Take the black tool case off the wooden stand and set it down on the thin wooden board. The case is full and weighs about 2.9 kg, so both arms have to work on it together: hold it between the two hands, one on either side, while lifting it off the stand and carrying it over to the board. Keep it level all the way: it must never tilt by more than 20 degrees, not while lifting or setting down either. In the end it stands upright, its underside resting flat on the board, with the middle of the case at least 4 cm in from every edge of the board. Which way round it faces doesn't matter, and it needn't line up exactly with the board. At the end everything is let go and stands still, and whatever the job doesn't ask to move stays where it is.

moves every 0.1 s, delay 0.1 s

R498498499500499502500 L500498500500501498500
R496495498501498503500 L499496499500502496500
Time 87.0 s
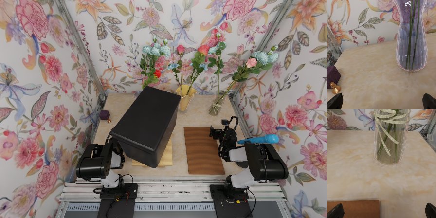C551 R596699378507532594600496494094 L439691372501511599598519497094

R491489495502495509500 L499490499500505491500
R487482493503492513500 L499483498500508486500
R480475489503489518494 L501476498500511481494
R477472487501487521494 L504474498498513478494
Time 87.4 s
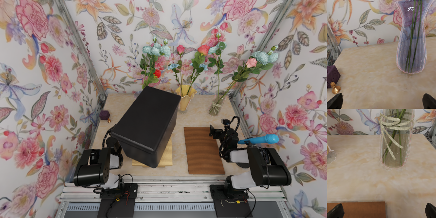C551 R594695377501529596600502499093 L437687371504510599599512495093

R471469483499486523492 L508472497495515476492
R467468481497485524495 L510472495492517475500
R463465480495484525493 L513471494491517474493
R460462480494484525495 L515473493489517474500
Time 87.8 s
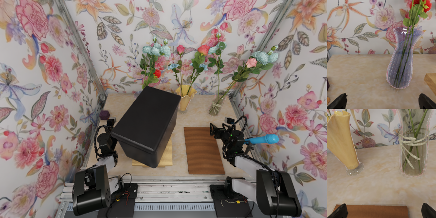C551 R587682372483522596597521512084 L436674371515505599599492485084

R456461478493483526493 L517475492487518473493
R453462475491483526495 L516473491487517473495
R453462474490483525493 L516469490487517474493
R453461474489483525495 L518467489487517474500
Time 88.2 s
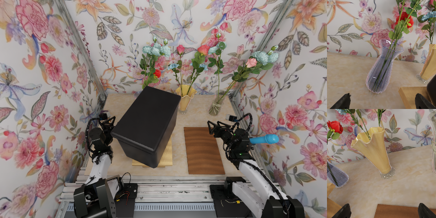C551 R574667365463517591586543527076 L438662369530506595591468474076

R453459473488483524493 L518465488486517475494
R453458472487483524495 L518464487486516475500
R454456471486484523494 L518463487486516476495
R455455471486484522500 L518463486485516476500
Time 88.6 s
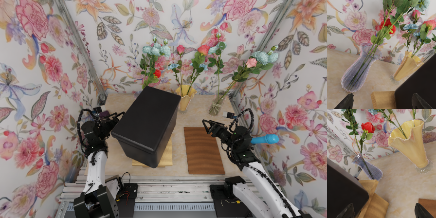C551 R559653357444513582568563537069 L442649367544506590577446466069

R456454471484484521500 L518461486485516477500
R457454472483484520500 L517461487484515478500
R459455473482484518500 L517464488482515478500
R460458474481484517500 L516467488481515478500
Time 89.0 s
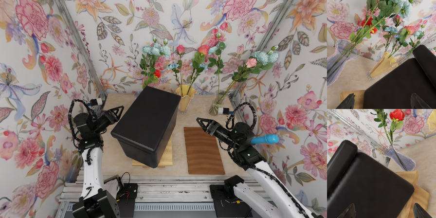C551 R545636348427508568546579540066 L446635364556505583559428464067

R462465476479484515500 L515472488480515479500
R464470476478484513500 L514476488480515479500
R468476477478484512500 L513482488480515481500
R472482479479485510500 L512487489481514482500
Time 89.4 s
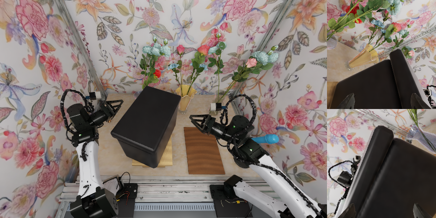C551 R532626341416509553528591530066 L449625362567506574540413470067

R480486482483488508500 L510491490484511486500
R482489484485488508500 L509495490485511488500
R484491485486489507500 L508496491487510489500
R485491486487489507500 L507496492488510490500
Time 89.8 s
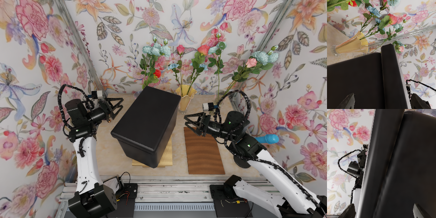C551 R525624337409511541519597515066 L452622361575507566525405481067

R488488488491491506500 L506497493490508492500
R490487488493491505500 L505496493492507493500
R490487489493491505500 L505496493492507493500
R490487489492490505500 L505497493491508492500
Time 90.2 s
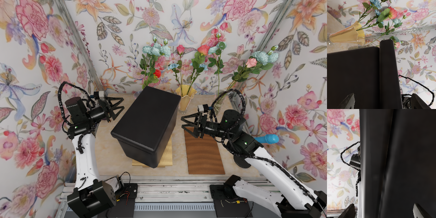C551 R522624335406512532514599505066 L453622360579507561517402489067

R491488489493491505500 L504496494492508493500
R492488490494491505500 L504496494493507494500
R493487490495492505500 L504496493494506494500
R494486492498494504500 L503496494496505496500
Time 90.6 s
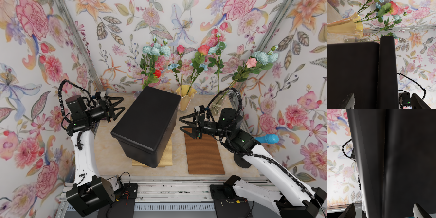C551 R519625334404513525512599496066 L454622360582507556511401497067

R496486494500496504500 L503496494498504497500
R498485495502497504500 L502496496499504498500
R498486495502498503500 L502496495501503499500
R498487496503498503500 L502496496501503499500
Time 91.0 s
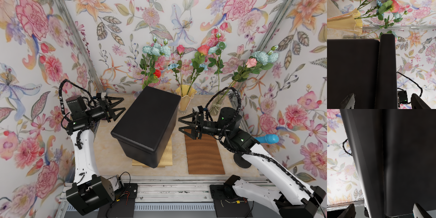C551 R519624333403512522511599493066 L454622359584507554508400501067

R498487496503498503500 L501496496
R499489497503498502500 L501497498
R499492498 L500498499
R499496499
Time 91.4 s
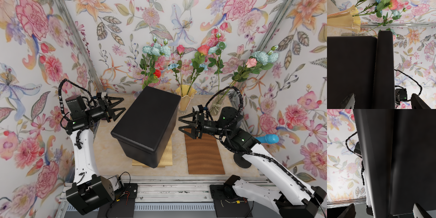C551 R518622332403510520509599495066 L455621358585506553507400499067

hold
hold
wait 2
R492500503500501500495 L508499497500502500495
R484500506500501500495 L516499493500505500495
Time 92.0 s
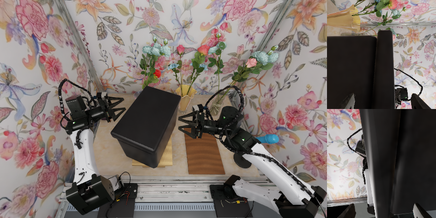C551 R518621332402509519509600496066 L455621358585506552507400499066

R478499510500502500492 L522499490500507501492
R478498513500503500494 L526499488499508501494
R480496514501504501492 L525499487499508501492
R483495513501504501494 L522498488500507501495
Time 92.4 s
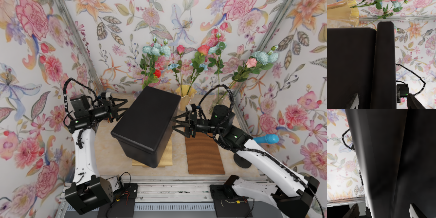C551 R510622333402511516510599495057 L460622356588506546507400500057

R490496511501504501500 L515498490501504501500
R493496510500504501500 L514498490501504501500
R493497510500504501500 L513498490501504500500
R491497511500504501500 L514500490500504500500
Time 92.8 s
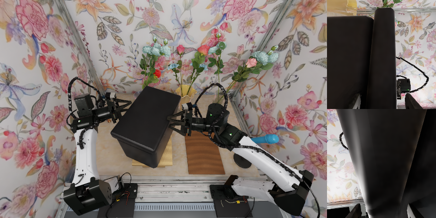C551 R507622334402511517510599495053 L464621354591506541507400499053

R491497511501504501500 L511501492500503500500
R491497512501505502495 L512502490499505499495
R492497513502505502495 L514503487498507498495
R491496513502505502495 L516503484498508497495
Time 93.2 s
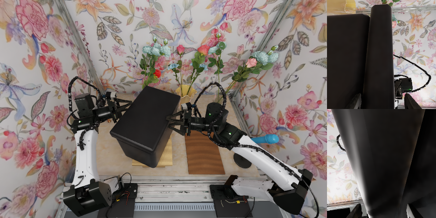C551 R506622334402512516511599494050 L465620354591507542509400497050

R491496514502505502500 L517503482498510496500
R492495514503505502500 L517502482497510496500
R492495514503505502500 L516502483495510496500
R492494513504505503500 L516502483495510496500
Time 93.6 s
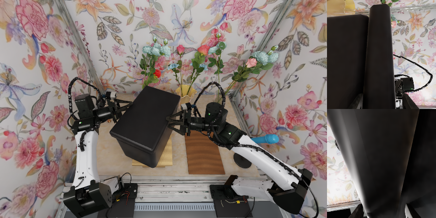C551 R506622334402513516512599492048 L465621354590506542510401494047

R492495514504505503500 L516502483495510496500
R492495514504505503500 L516502483494510496500
R492495514504505503495 L516502483494510496495
R492495514504505503495 L516502483493509495495
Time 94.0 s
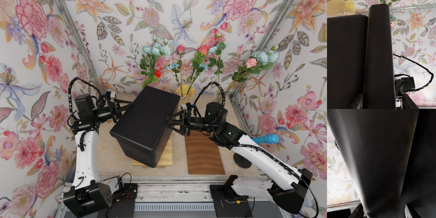C551 R506622334402513516512599492047 L465621354590507542510401493046

R492494513504505503492 L516502483494509495492
R496496512503505502492 L516501483494510495492
R496496511503505502492 L516500483495510496492
R498498509502504502492 L517498482496510496492
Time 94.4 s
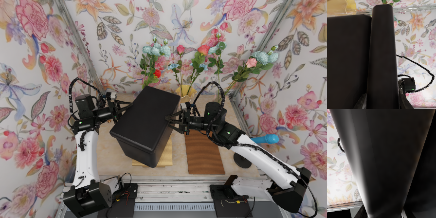C551 R505621335402512517511599494038 L465621354590507542510401495038

R498497509502504502492 L517498482495510496495
R498497509502504502495 L517499482495510496495
R498497509502504502506 L516499482495510496506
R498497509502504502500 L516498482495510496500
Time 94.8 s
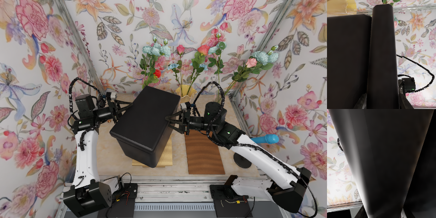C551 R505621335402512517511599494038 L465621354590507542510401495038

R498497509502504502500 L517499482496510495500
R498497509502504502500 L517499482496510495500
R498497509502504502500 L516499482496510495500
R498497509502504502500 L516499482496510496500
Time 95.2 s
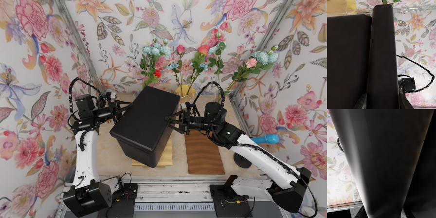C551 R505621335402512517511599494038 L465621354590507542510401495038

R498497509502504502500 L517499482496510496500
R498497509502504502500 L517498482496510496500
R498497509502504502500 L516499482496510496500
R500488508505505505500 L517494479498511496500
R501478506508506508500 L518489476500511496500
R503469504511507511500 L519484473502512496500
R505461503514508514500 L519480470504513497500
R508448499517506518500 L519474468508513498500
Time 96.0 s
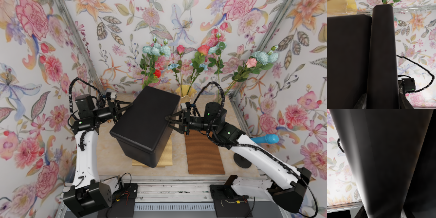C551 R505621335402512518511599494038 L465621354590507542510401495038

R511436494520504521500 L519467465513512500500
R513436491520503520500 L515464469516511501500
R515436489519502519500 L510460474520510502500
R515436488519502519500 L508462478520509502500
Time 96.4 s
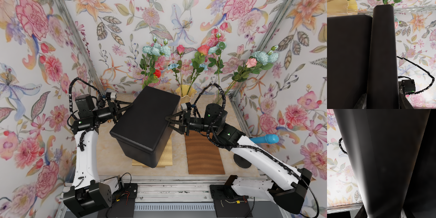C551 R505621335403511520510599494038 L465621354590508543511401496038

R515436489519501519500 L505463483520508502500
R515436489519501519500 L506466483518508501500
R515436489519502519500 L507468484517509500500
R514436489519502519500 L507472485514508500500
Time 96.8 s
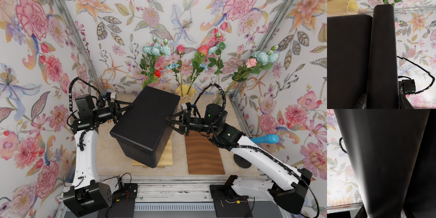C551 R505621335403511520510599495038 L465621354590508543511401496038

R514436490519502519500 L507476486511508499500
R514436490519502519500 L507479487509508498500
R513437490519501519500 L507481488507508498500
R513436490519501519500 L506482490506507498500
R511435490519501518500 L504484492505506498500
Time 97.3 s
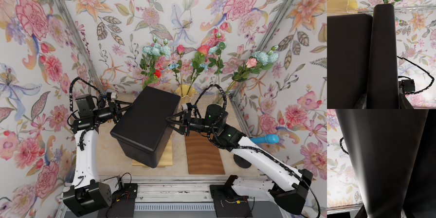C551 R505621335403510521509599495038 L465621354591508542511401496038

R510437491518500517500 L503482493504504498500
R509439492516500516500 L502481495503503498500
R508442493514500513500 L501478495503502498500
R506445494512500511500 L501475496502502498500
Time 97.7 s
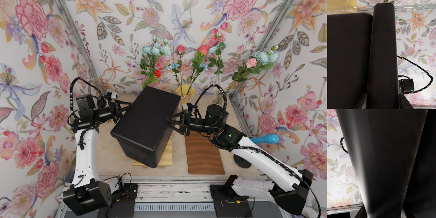C551 R506621335403510521510599495038 L465622354591508541510401497038

R505446495511500510500 L501472497503502499500
R504447496510499510500 L500468497505501500500
R502447496510499510500 L500466496508501501500
R501448495509497510500 L499464495510500501500
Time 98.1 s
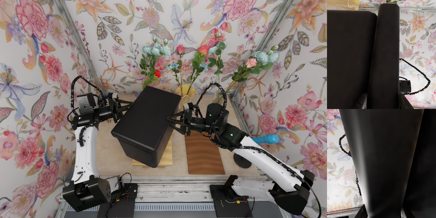C551 R506621335404514524513599492038 L466621355591509540507400506038

R500452495509497509500 L499464494512500501500
R499455495509496509500 L499463493513501501500
R498458496508496509500 L499463493514501502500
R497460497507496509500 L501462492516503502506
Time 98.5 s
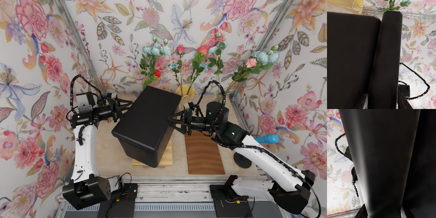C551 R507621335405518524516598490038 L464620356590511543507401510036

R496459497508496510500 L505475491511504501506
R500500500500500500500 L500500500500500500500
L500500500500500500506
hold
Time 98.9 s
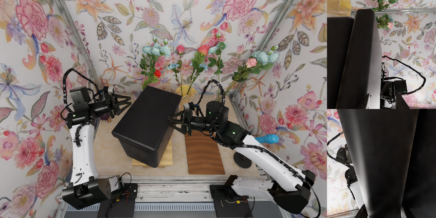C551 R507621335405520524518598489038 L464612355590507542508400500031

L500500500500500500506
L500500500500500500506
hold
L500500500500500500506
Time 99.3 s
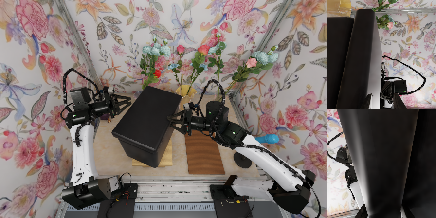C551 R507621335405520524518598489038 L464612355590507542508400500026

hold
L500500500500500500506
L500500500500500500506
hold
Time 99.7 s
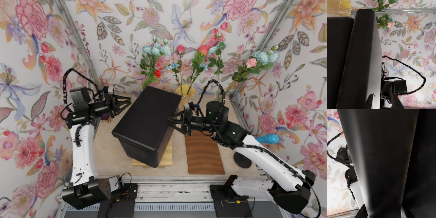C551 R507621335405520524518598489038 L464612355590507542508400500022

L500500500500500500506
hold
L500500500500500500506
L500500500500500500506
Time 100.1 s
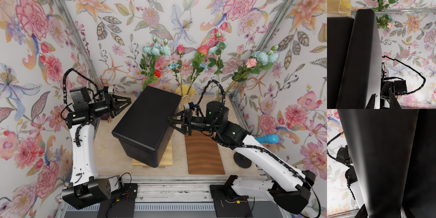C551 R507621335405519524517598489038 L464612355590507542508400500017

hold
L500500500500500500506
hold
L500500500500500500506
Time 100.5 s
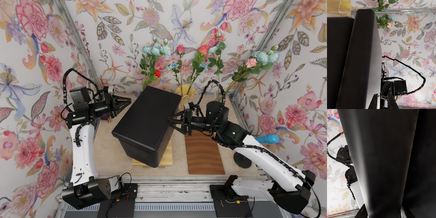C551 R507621335405519524517598489038 L464612355590507542508400500012

L500500500500500500506
hold
L500500500500500500506
hold
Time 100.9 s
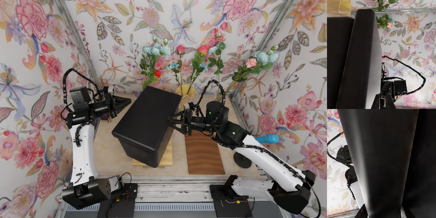C551 R507621335405519524517598489038 L464612355590507542508400500008

L500500500500500500506
L500500500500500500506
hold
L500500500500500500506
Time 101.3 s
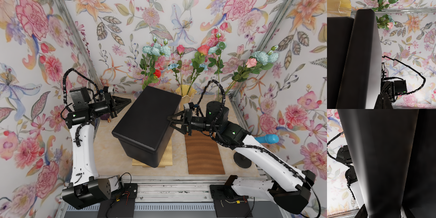C551 R507621335405519524517598489038 L464612355590507542508400500003

hold
L500500500500500500506
hold
hold
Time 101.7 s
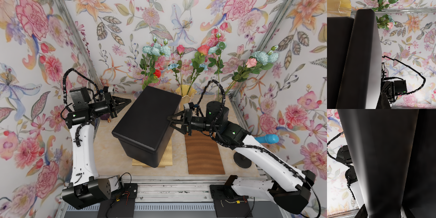C551 R507621335405519524517598489038 L464612355590507542508400500000

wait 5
L495500502501498500530
L490500504501497499530
L487505505501496499540
L488510505500496499529
L493516503499498499526
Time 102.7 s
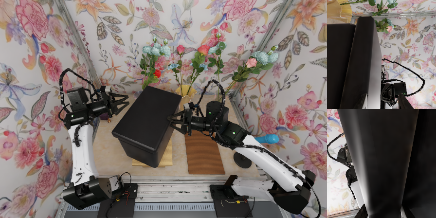C551 R507621335405519524517598489038 L461612356589507546508400499045

L497515500500499500513
L500512498501500500506
L501508497
L502507496503501501500
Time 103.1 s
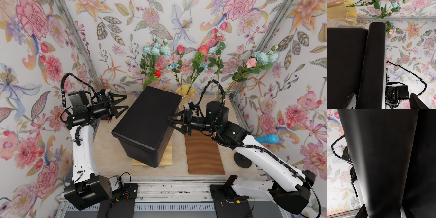C551 R507621335405519524517598489038 L459617357588507547507400502064

L503507496
L504508496
L505510496
L505507496
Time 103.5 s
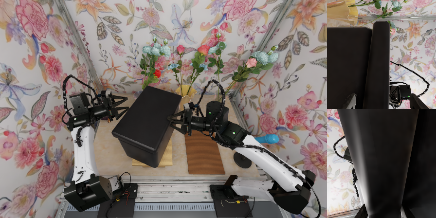C551 R507621335405519524517598489038 L459619357588507547507400501064

L503504497
L502501497
L502501498
L503501498
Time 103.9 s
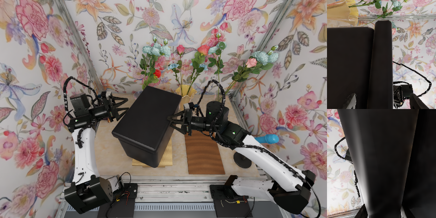C551 R507621335405519524517598489038 L460620357588507547508400499064

L503501498
L502501498
L502501499
L502501499
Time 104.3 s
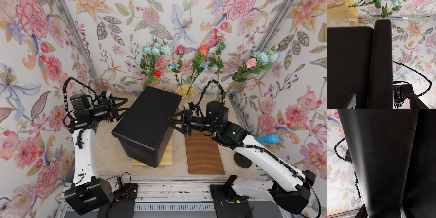C551 R507621335405519524517598489038 L460620356588506547508400498064

hold
hold
hold
hold
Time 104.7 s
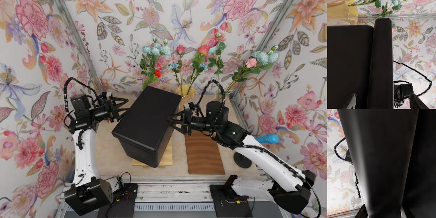C551 R507621335405519524517598489038 L460620356588506546508400499064

L505501498500502500495
L511502496499504500495
L516502494499506500492
L516501493499506500493
R498511503498500499500 L515501492499505500492
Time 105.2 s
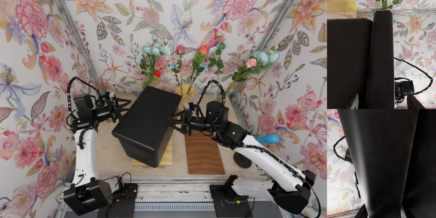C551 R507621335405519524517598489038 L464621355591506542508400498056

R497521505496499498500 L512502492499504500495
R496527506495499497500 L510502493499504500500
R495533508494500495514 L511501490499506498500
R495538509493501494507 L513501488498508498500
